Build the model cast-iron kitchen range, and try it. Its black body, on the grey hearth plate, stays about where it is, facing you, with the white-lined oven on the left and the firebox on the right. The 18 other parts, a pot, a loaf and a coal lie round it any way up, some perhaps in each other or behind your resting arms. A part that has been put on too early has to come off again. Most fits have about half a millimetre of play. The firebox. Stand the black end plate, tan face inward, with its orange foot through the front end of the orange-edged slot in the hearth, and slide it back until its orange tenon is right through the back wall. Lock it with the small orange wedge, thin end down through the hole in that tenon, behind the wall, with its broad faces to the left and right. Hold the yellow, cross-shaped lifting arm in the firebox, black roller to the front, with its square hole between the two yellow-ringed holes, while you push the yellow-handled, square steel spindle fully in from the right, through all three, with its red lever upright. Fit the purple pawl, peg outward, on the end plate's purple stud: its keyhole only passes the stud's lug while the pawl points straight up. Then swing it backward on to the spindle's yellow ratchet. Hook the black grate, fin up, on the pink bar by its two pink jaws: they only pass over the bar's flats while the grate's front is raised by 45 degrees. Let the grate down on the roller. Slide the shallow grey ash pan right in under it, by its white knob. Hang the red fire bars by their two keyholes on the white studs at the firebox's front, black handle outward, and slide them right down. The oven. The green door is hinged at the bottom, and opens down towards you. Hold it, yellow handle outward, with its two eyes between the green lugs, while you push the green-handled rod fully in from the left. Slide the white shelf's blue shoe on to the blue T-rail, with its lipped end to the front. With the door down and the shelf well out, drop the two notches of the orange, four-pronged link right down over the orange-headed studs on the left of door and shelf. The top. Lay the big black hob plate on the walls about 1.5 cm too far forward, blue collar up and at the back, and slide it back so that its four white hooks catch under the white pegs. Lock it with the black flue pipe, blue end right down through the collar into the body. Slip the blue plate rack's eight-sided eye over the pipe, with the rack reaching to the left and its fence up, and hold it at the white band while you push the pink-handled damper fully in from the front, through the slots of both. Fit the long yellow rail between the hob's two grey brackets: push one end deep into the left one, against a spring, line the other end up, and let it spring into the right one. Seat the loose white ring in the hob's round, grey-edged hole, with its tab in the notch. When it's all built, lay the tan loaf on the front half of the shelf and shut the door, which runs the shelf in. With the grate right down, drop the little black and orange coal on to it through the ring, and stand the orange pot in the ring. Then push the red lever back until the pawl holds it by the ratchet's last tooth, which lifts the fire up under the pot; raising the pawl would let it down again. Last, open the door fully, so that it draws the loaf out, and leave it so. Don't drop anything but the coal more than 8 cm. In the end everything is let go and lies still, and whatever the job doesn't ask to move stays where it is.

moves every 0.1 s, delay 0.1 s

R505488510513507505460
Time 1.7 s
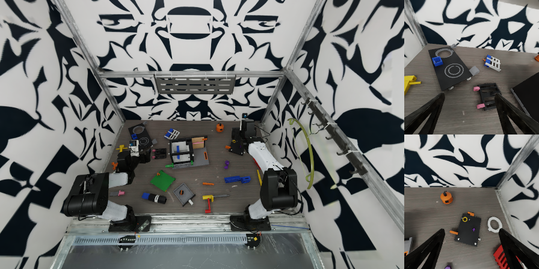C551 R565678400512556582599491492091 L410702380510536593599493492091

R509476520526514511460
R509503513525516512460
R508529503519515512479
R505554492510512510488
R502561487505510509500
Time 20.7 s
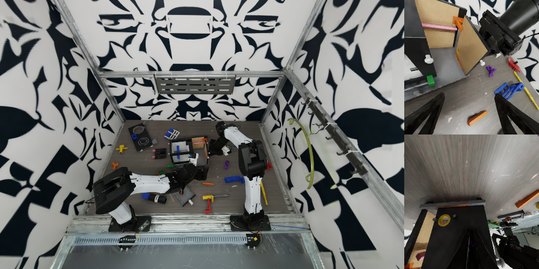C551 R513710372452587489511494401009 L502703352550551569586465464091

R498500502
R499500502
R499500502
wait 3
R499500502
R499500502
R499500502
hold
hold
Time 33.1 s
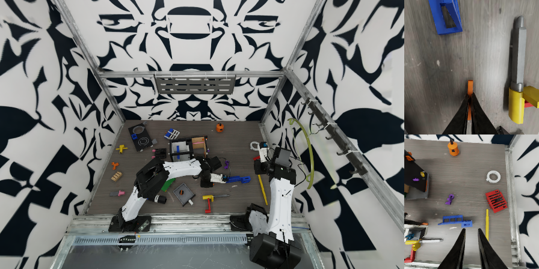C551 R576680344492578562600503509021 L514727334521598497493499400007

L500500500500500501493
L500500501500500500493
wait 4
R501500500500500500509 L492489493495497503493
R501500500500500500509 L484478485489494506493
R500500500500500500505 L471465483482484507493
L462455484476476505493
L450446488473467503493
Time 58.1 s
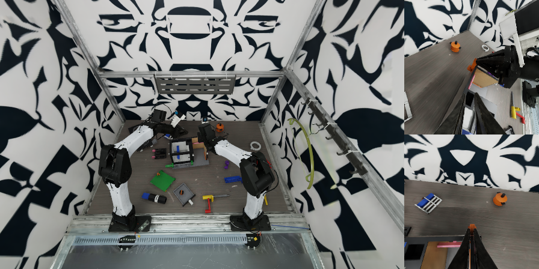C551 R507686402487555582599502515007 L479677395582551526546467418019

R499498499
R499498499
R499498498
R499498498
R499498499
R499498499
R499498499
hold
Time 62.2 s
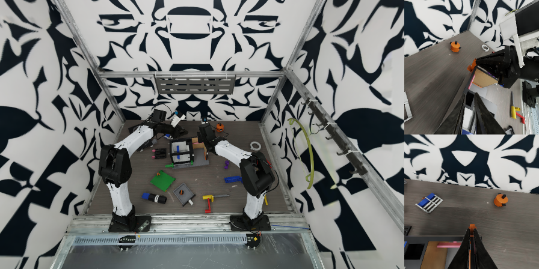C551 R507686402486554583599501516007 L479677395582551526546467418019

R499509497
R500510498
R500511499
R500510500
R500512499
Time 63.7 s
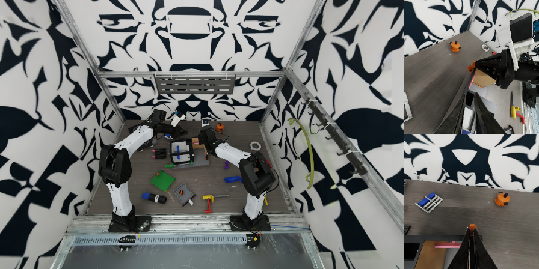C551 R507689402484552584598503517007 L479677395582551526546467418019

R499521497496500498494
R499521497496500498494
R499521497496500498494
R500500500500500500494
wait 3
R499501500500500500514
R499501500500500500514
R500501500500500500512
hold
hold
R501502499
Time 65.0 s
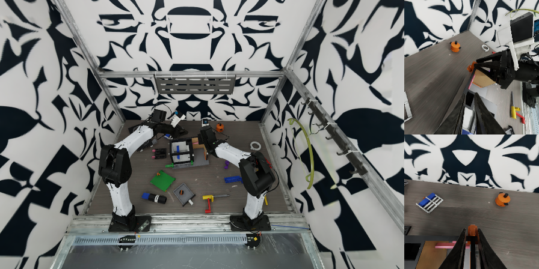C551 R507689402484552584598503517020 L479677395582551526546467418019

R500502499
R500502499
R501502499
R501502499
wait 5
R505500487497501498500 L500500500500500500513
R510501473494502496500 L500500500500500500513
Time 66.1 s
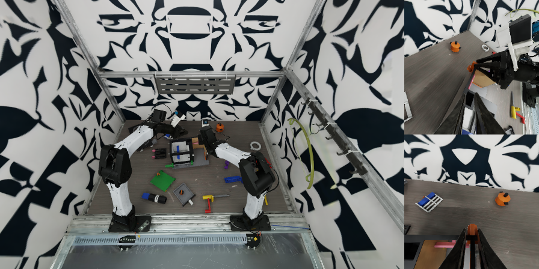C551 R507689401484552584598503517020 L479677395582551526546467418021

R517502449487499490500 L500499500500500500508
R521503432482495486500
R536498430479494485500 L500511485489498510500
R550494434477493485500 L500522470478495521500
R560497442475493487500 L519519457479499528500
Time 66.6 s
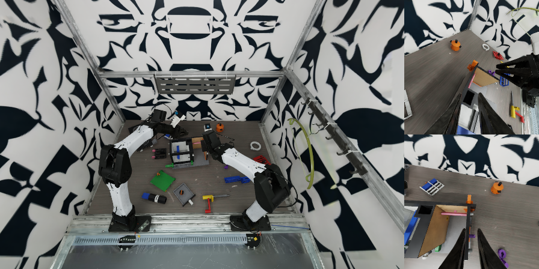C551 R514683383485562577598497521020 L479677394580554525548466419032

R566502446474493488500 L537515448482505531500
R564508447474492491500 L546517440487510531500
R558509446474491495500 L544521438490512531500
R552507446478490500500 L533528437492511530500
R548507446481489504500 L526530440494511530500
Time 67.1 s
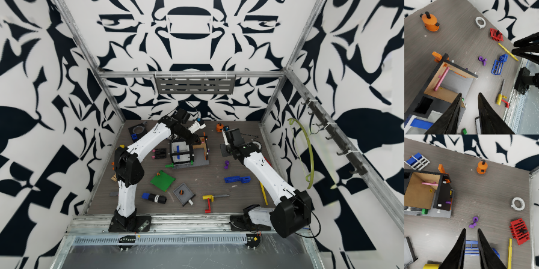C551 R540678367489578562597495524020 L501679375561578508547472416032

R549506450489492506500 L519532441497511530500
R550507454494495506500 L516531442499512530500
R549507460500500504500 L515532438502514530500
R546506467504503502500 L516533436504515530500
R534512472503505501500 L517536434506516528500
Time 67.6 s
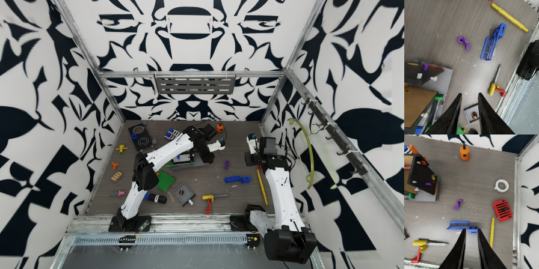C551 R567676351490579561599500517020 L516689350535594498535485407032

R525516475500506501500 L517537435508517526500
R510514485 L516539439508516521500
R501509494498498502500 L517539444508515516500
R496505499498496502500 L505537457505510514500
R495505499498497502500 L493537469502506514500
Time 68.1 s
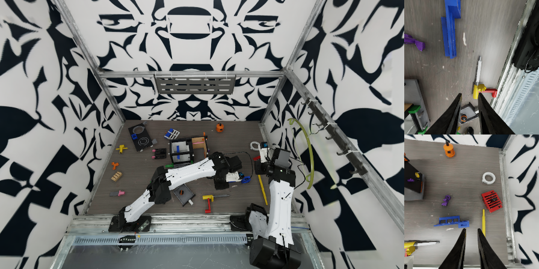C551 R577679344497577564600498507020 L529703321512599499510498401032

R495505499498497502500 L487528485501502511500
R496505499498497502500 L487519499501499508500
R497503499498498502500 L490510504502498506500
R497503499498498502500 L492506504502498505500
R498502499 L492506503501499505500
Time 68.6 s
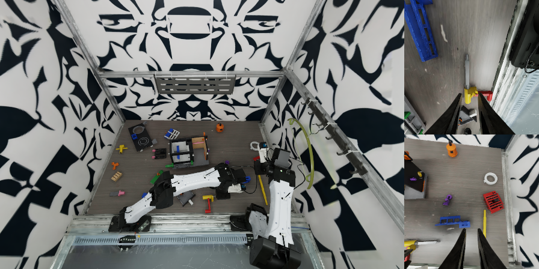C551 R576679344495577564600499509020 L529710314506600500505499400032

R499501498 L492506502501499505500
L492504502501499504500
L493502501500499503500
L494500501
L495500500
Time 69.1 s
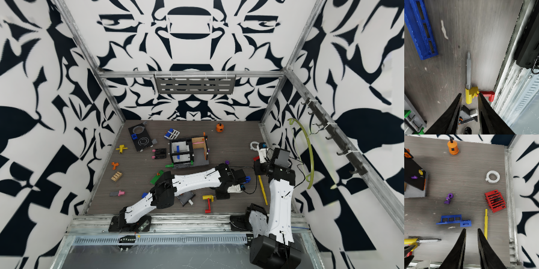C551 R576681343493578562599501510020 L528711315503600501506501400032

R501498501 L497500500
R501498501 L498500501
R501498501
R500498501
R500498501
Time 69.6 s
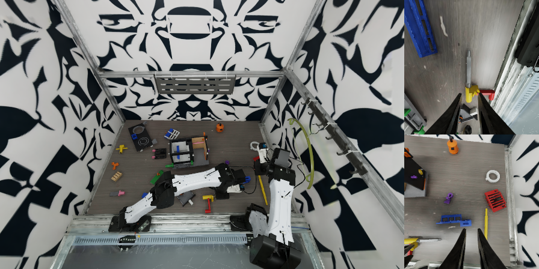C551 R576681343493578562599501510020 L527711315502600501506500400032

R500498501
R500498501
R500498501
R500498501
R501498501
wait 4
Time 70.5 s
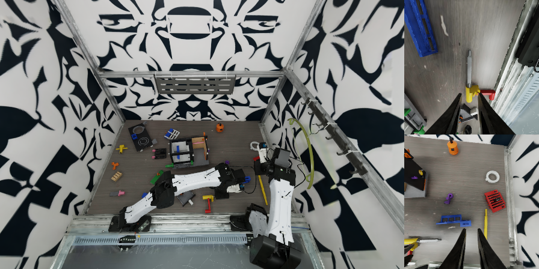C551 R576680343493578562599500510020 L526711315502600500506500400032

L501510503501499502500
L501520507502498503500
L501520506501498503500
L503524507501498503500
L504522506501498502500
L505522506501498502500
L506516505
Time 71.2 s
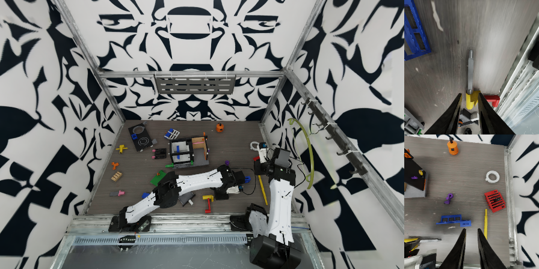C551 R576680343493578562599500510020 L526719316496600500507500400032

L505512505
L506508505
L505507505
L503510504501499499500
L502509503
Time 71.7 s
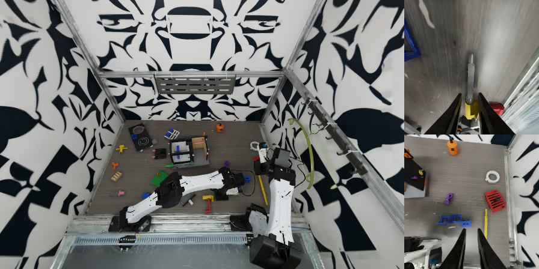C551 R576680343493578562599500510020 L525724316494600500508500400032

L504508504
L502509503
L502506503
L504502503
L505499504
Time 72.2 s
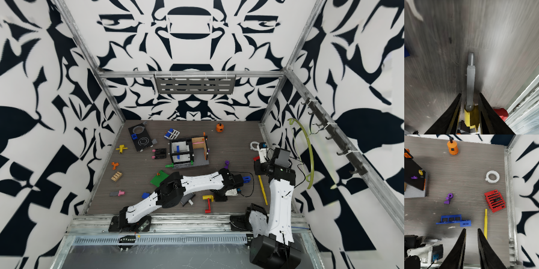C551 R576680343493578562599500510020 L525727316493600499508500400032

L505499504
L504499503
L503499502
L502499501
L502499501
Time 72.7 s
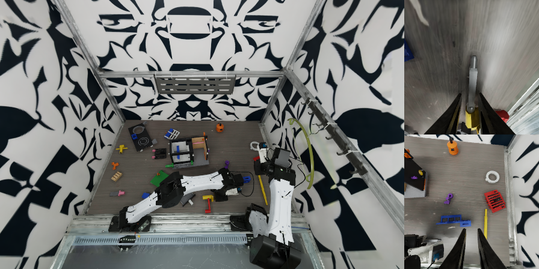C551 R576680343493578562599500510020 L526727317495600500509501400032

hold
hold
L501499500500500500468
L500499500500500500468
L500500500500500501487
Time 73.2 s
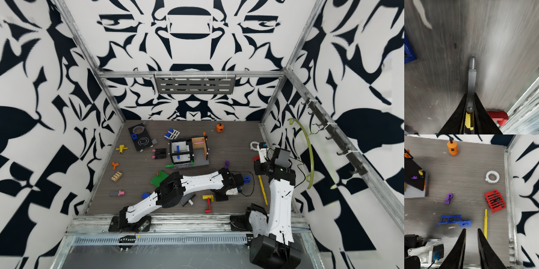C551 R576680343493578562599500510020 L526727317496600501509501400012

L499500499499500501491
L499500499499500501491
L497500498499500501491
L497500498
L498500499
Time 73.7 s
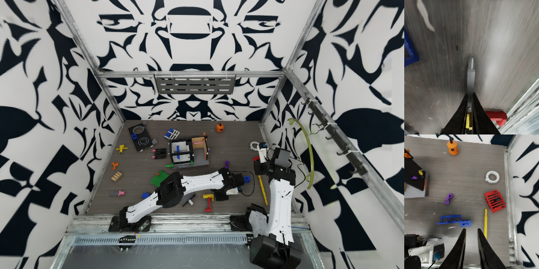C551 R576680343493578562599500510020 L527727318496600501509501400010

L498500499
L498500499
hold
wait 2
R500500500500500500516 L496490499500500502491
R500500500500500500516 L494480499500499503491
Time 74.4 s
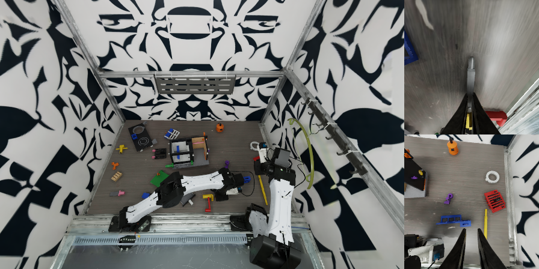C551 R576680343493578562599500510023 L526727317495600501509501400010

R500500500500500500509 L498476503501496500491
L505475507503494497491
L507478513505490494491
L509475517507488492491
L513471525509483488491
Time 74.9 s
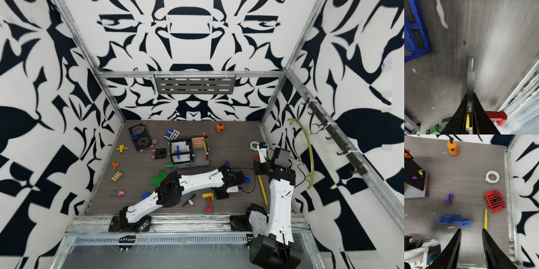C551 R576680343493578562599500510035 L526722319495600501515502401010

L520463532512479484491
L528450544515473476491
L534439554518468470491
L533429562518464464491
L532423567519462461491
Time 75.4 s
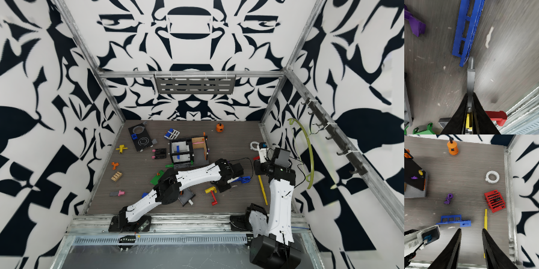C551 R576680343493578562599500510035 L529716331505599512543508410010

L529420569518461459491
L525422568517461458491
L521425566515462458491
L517426565515463457491
L514421565514464455491
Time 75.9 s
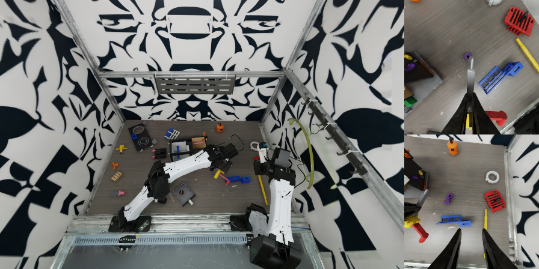C551 R576680343493578562599500510035 L534697354531588536580496441010

L511416564515464452491
L507410563515466450491
L504406561515467448491
L500404558515468447491
L497402556515469445491
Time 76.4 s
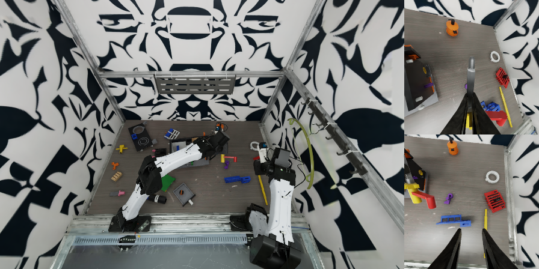C551 R576680343493578562599500510035 L532682376543568559590462477010

L491405551514472446491
L487406548514474446491
L485416543513479453491
L485424538513482459491
L491436534512487469491
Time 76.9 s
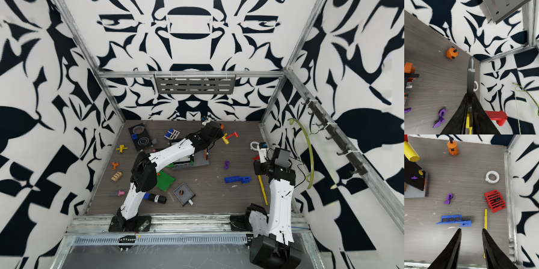C551 R576680343493578562599500510035 L527668394546544577567426502010

L497445531512491476491
R493494504497491501500 L502451521512494482491
R487487507494482503500 L506457515512496486491
R482474522495473507500 L506466508510498490491
R479471532495468512500 L506469506509499491491
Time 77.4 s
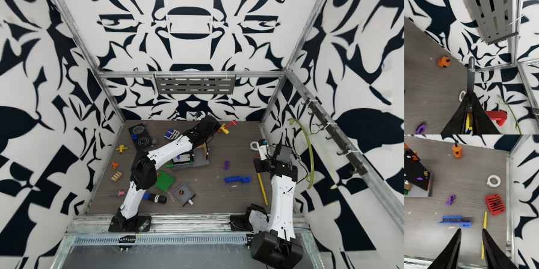C551 R575675347488578561598500519035 L524661402544534583554416505010

R474466543499464518500 L506468506509499491491
R469463548503462522500 L506467506509499491491
R464461547509463525500 L505469506509499491491
R461462545511466526500 L504476504508499493491
R460468536511470526500 L503485502505499495491
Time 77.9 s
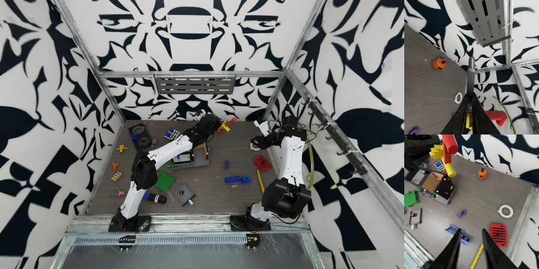C551 R571661372451570552581514557035 L525656403545528585551414502010

R460471531511474526500 L503491501503500497491
R460477523509478524500 L502495500
R462480519508481522500 L502498499
R466484515506484519500 L502499499
R469488514504487517500
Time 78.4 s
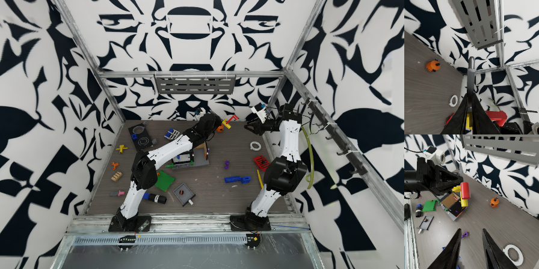C551 R560651387424547545558518579035 L525653404545523586547412499010

R472494510501490514500
R475499508500492511500 L500502499
R479502503497494508500 L500504499
R482505500495495507500 L500504499
R486506498494497506500 L500503499
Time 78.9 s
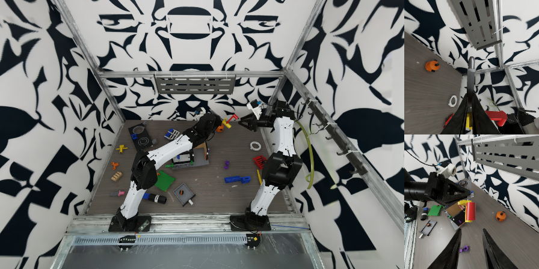C551 R552649392415536539547518586035 L525653404545523586547412499010

R490506498494498505500 L500504499
R492506497494498505500 L500504499
R492507496493498505500 L500503499
R492507496493498505500 L500503499
R493507496493499505500 L500503499
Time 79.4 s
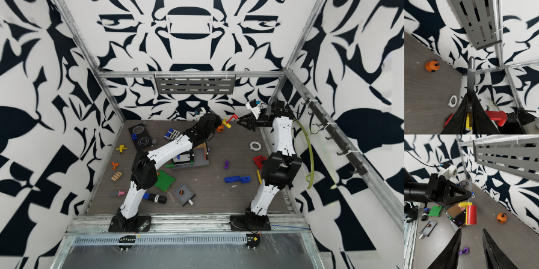C551 R551649392414535538546518587035 L525653404545523586547412499010

R494507497494499504500 L500503499
R496507497494499503500 L500503500
R498504499496500502500 L500503500
R499502499 L500503500
L500503499
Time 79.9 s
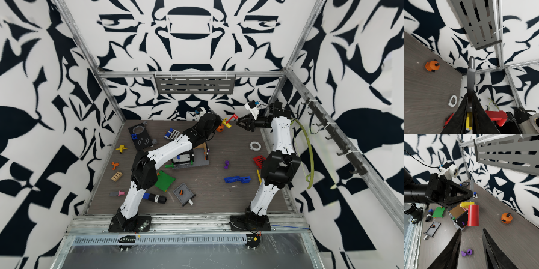C551 R549651392413534535544524586035 L525653404545523586547412499010

L500503500
L500502500
hold
hold
hold
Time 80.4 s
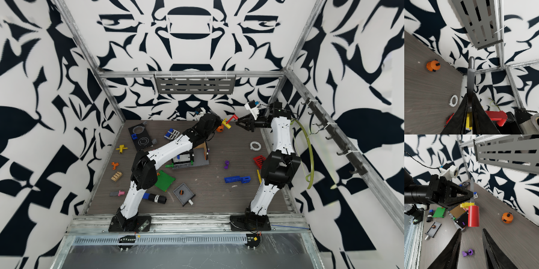C551 R549651392413534535544525586035 L525653404545524586547412499010

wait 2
R498500501500500500500
R496501503498499501500
R495501504
R497501504
R500500504
R501499504
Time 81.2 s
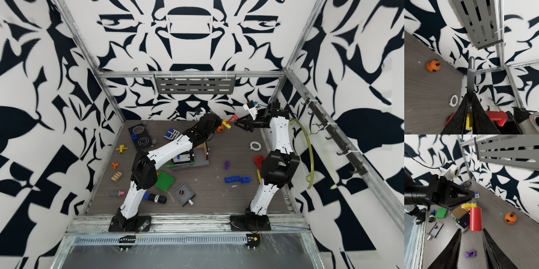C551 R548652391412534533543528586035 L525653404545524586548412500010

R502499504
R502499504
R502499504
R501498503
R501498501
R501498501
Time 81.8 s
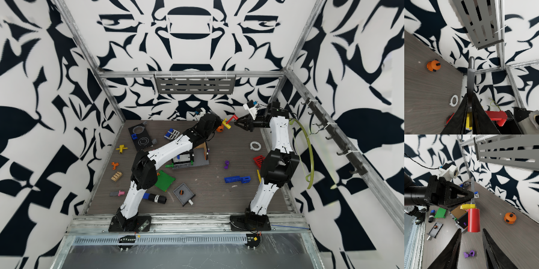C551 R548652392412534533543528586035 L525654404545524586548412500010

hold
hold
R502499501500501500500
R504499501
R504499501
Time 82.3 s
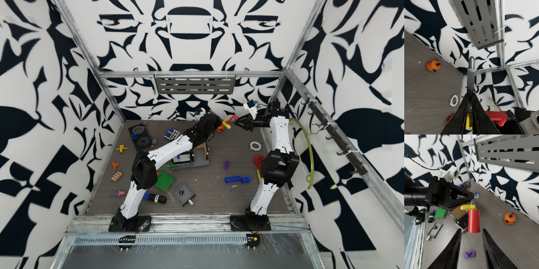C551 R548651392412534534543527586035 L525654404545524586548412500010

R503499501
hold
R502501499
R502501499
R502501499
R502501499
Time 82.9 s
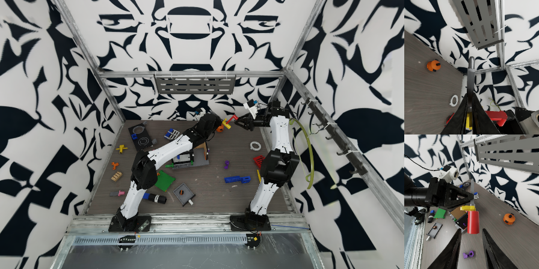C551 R548651393412534534543527586035 L525654404545524586548412500010

hold
hold
hold
hold
R495502504501501500500
R490503508
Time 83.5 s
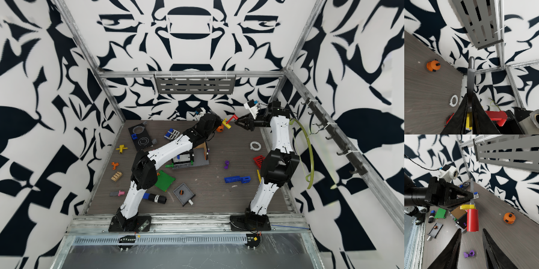C551 R548651393412534534544528585035 L525653404545524586548412500010

R487505509
R484502507
R482501506
R483500505503501498500
R484497503503501498500
